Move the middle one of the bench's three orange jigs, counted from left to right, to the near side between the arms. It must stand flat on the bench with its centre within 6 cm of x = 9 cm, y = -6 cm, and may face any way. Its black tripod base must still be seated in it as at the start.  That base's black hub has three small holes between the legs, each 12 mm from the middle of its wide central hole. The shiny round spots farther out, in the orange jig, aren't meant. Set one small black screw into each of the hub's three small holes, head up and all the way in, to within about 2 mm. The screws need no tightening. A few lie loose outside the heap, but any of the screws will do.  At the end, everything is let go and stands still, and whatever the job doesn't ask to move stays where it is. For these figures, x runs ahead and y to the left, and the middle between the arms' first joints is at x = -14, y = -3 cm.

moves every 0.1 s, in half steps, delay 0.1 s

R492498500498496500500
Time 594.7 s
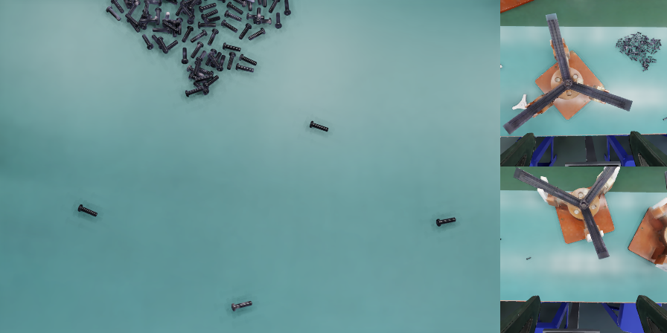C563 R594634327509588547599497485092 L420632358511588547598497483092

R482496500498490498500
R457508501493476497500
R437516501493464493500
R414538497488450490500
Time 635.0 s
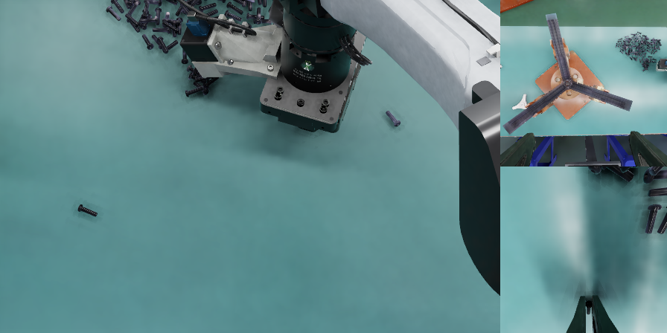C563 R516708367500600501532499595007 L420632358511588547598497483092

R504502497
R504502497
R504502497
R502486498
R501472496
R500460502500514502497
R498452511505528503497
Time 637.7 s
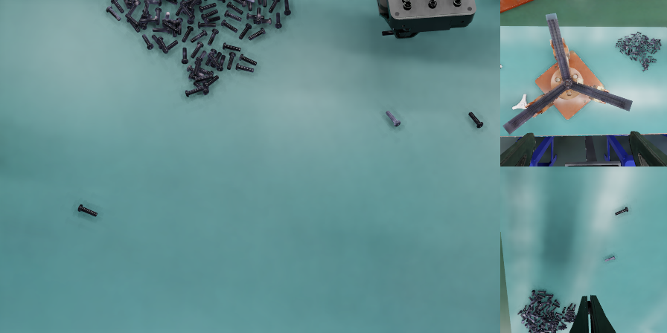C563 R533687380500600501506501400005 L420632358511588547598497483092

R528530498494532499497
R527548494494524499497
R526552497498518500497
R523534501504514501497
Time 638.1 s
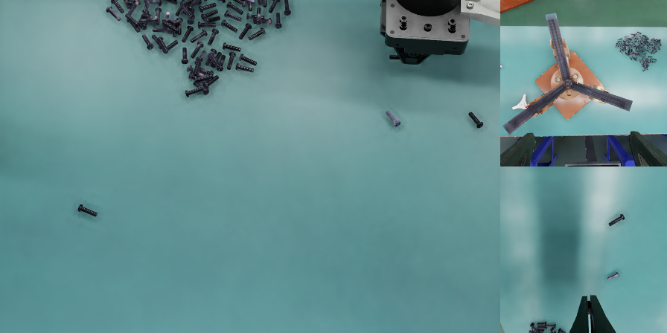C563 R536700380502600494492494400005 L420632358511588547598497483092

R520506506509510502497
R516494509511508504497
R515480511511508504497
R514484509509508502497
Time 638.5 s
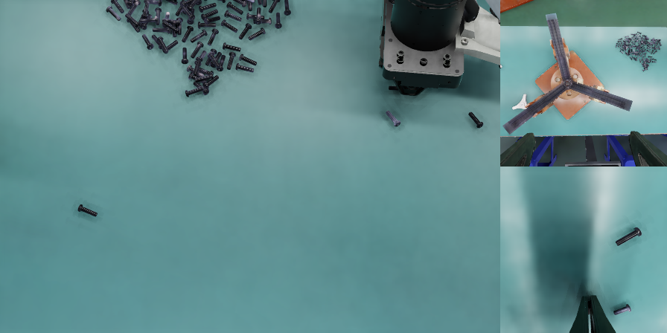C563 R536708379502600495490495401005 L420632358511588547598497483092

R516484507506508501497
R516482507504508501497
R516482507504508501497
R516482507504506501497
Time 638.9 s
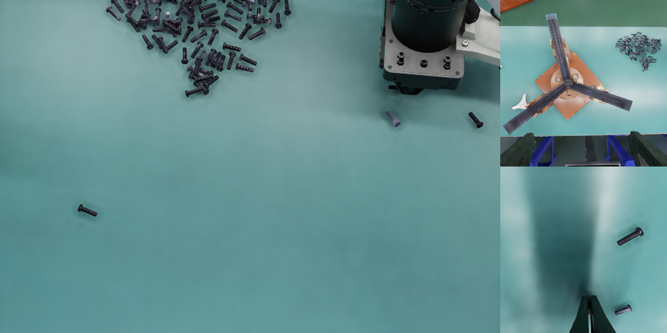C563 R536708379501600496490496401005 L420632358511588547598497483092

R516482507504506501497
R516482507504506501497
R514484507504506499497
R513484505504506499497
R507484505
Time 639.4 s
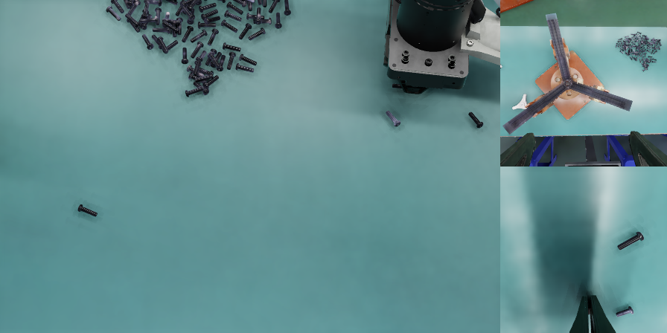C563 R538708380500600496488496401005 L420632358511588547598497483092

R503484504
R499486504
R499486504
R499490504
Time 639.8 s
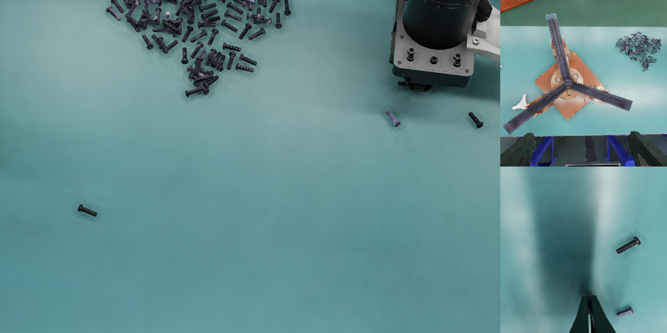C563 R539707380500600497486497401005 L420632358511588547598497483092

R496494503
R496498501
R496498503
R496498501
R496498503
R496498503
R496498503
R496498503
R498498502
R498502502
R500504502
R500508500
R500510500
R500512498
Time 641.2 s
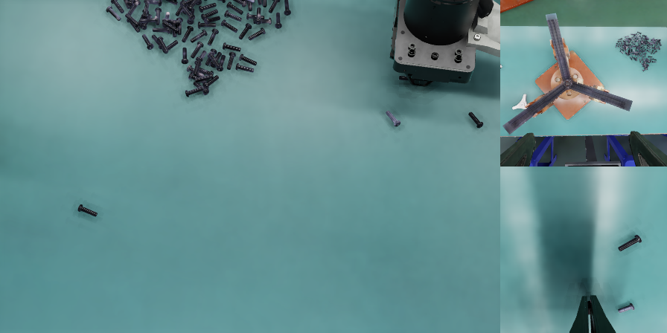C563 R539706381501600498486498401005 L420632358511588547598497483092

R499514496
R501514496
R503516493
R503516493
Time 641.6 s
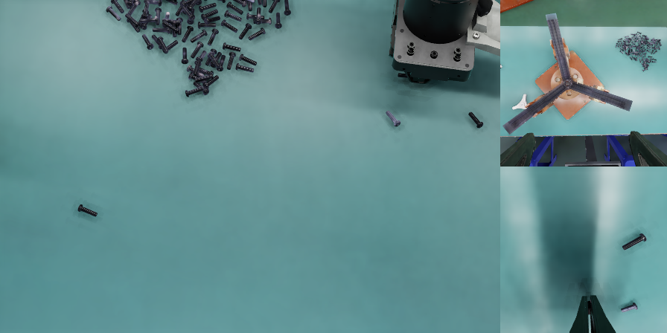C563 R539706381500600499486499401005 L420632358511588547598497483092

R502518491
R502518491496498499514
R502518489494498499511
R502518489494498499507
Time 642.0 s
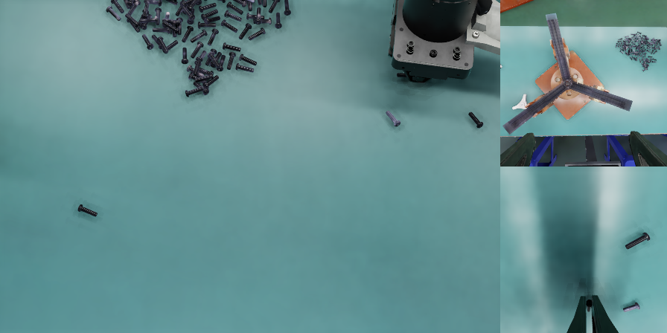C563 R538706382500600500486500401012 L420632358511588547598497483092

R502518489
R502516489
R502516489
R500506492
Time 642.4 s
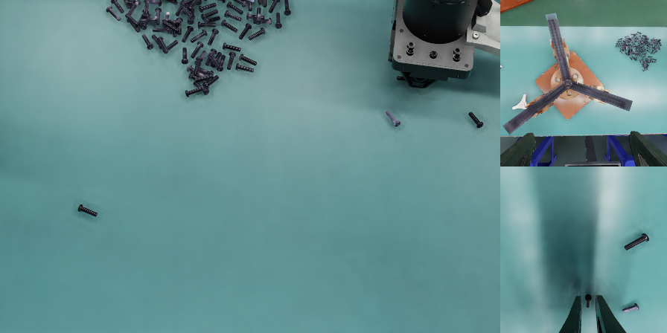C563 R539707381500600499486499401016 L420632358511588547598497483092

R501494494
R500484498
R498474502
R503436504504496501500
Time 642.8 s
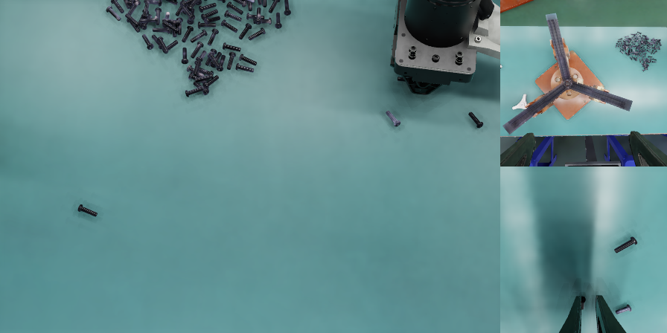C563 R539706380501600497486497401016 L420632358511588547598497483092

R508404500504492501500
R522378498507482503540
R533362503513474505540
R544372503515468505540
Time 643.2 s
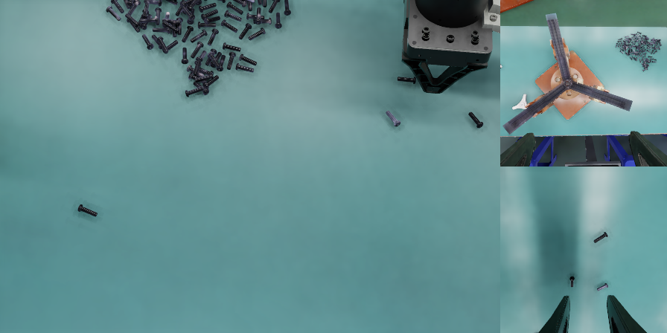C563 R541692376502600492493492401055 L420632358511588547598497483092

R547386509518468507538
R547398519524460505526
R550404527527454505507
R569400527531438500500
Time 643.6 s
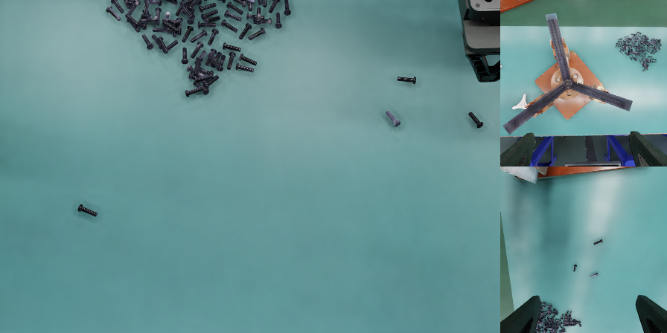C563 R547680377501600499508499400092 L420632358511588547598497483092

R586394523532424496500
R605402513529410490500
R613412504523400485500
R616440487512392481500
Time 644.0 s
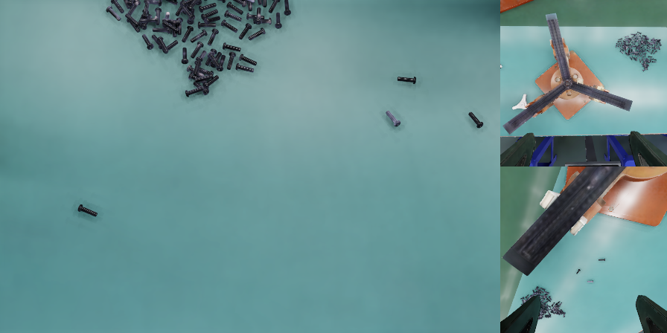C563 R561667379500599512540511409092 L420632358511588547598497483092

R616462476504386479500
R611490463494384481500
R607508454486384482500
R592520449482392489500
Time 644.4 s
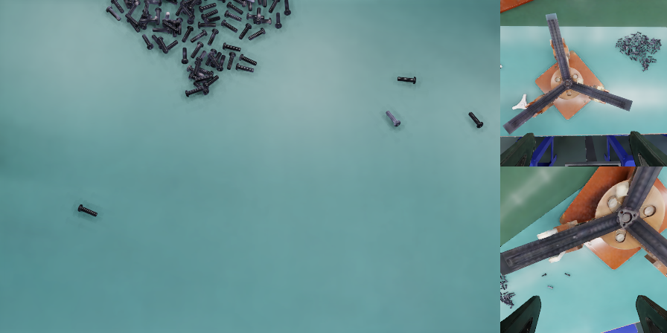C563 R583665373502599510584504446092 L420632358511588547598497483092

R577524448480400494500
R558522455485416499500
R546520464490430500500
R543520479496440501500
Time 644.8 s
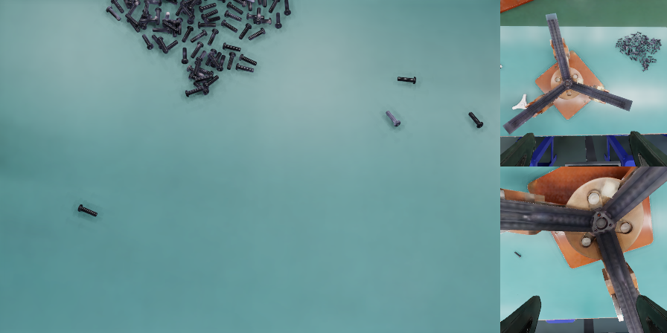C563 R595672364500600498599499485092 L420632358511588547598497483092

R545524493502446502500
R540522496504456501500
R532518496504466501500
R520508496506476501500
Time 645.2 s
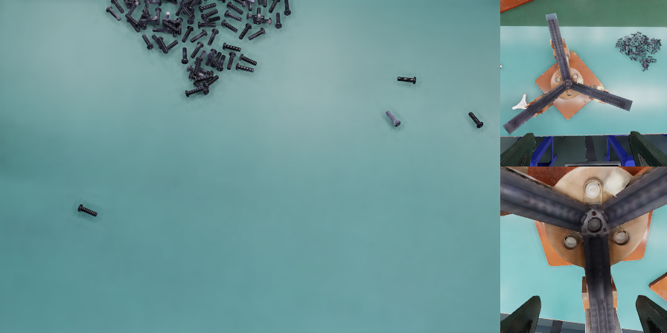C563 R602679363500600496600501507092 L420632358511588547598497483092

R512500498506484499500
R507490496506492499500
R506484499506496499500
R506482501506498501500
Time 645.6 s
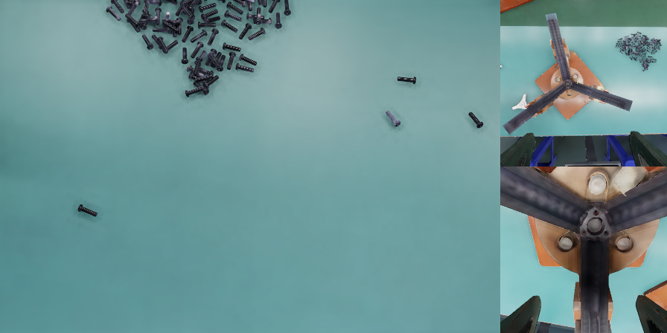C563 R602681363500600496599501514092 L420632358511588547598497483092

R504482501506500501500
R504482501506500501500
R504482501506500501500
R504484501506500501500
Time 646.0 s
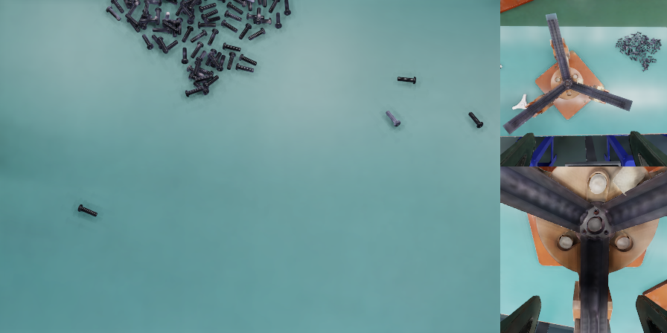C563 R603681363500600497599500514092 L420632358511588547598497483092

R502488502
R500496502
hold
hold
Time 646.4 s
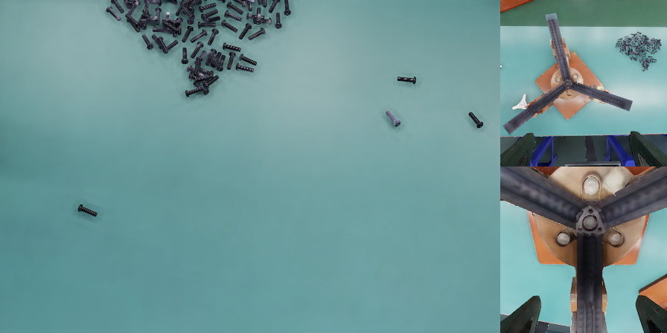C563 R603679363501600499599499514092 L420632358511588547598497483092

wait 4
R500514502500500500471
R503524504500502500471
R502540498498502500486
R501548496
